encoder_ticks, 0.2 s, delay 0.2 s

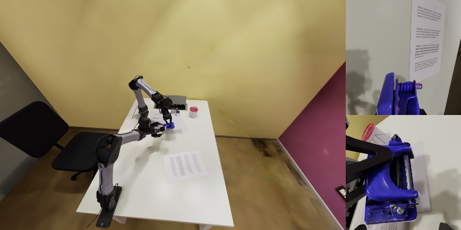R joints 72 115 77 9 25 62, 240 120 142, 64 62 -46, 20 -71 -67, 71. L joints -30 80 55 -22 18 -59, 305 158 159, 40 -58 -71, 21 -70 69, 33. Camera 384 -560 898, -6 75 -66, 100 8 0
2864,3361,2924,2152,2331,2754,71,1704,2959,2673,1795,2256,1378,33

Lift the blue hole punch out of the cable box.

2852,3387,2959,2159,2297,2747,70,1699,2959,2674,1794,2274,1375,15
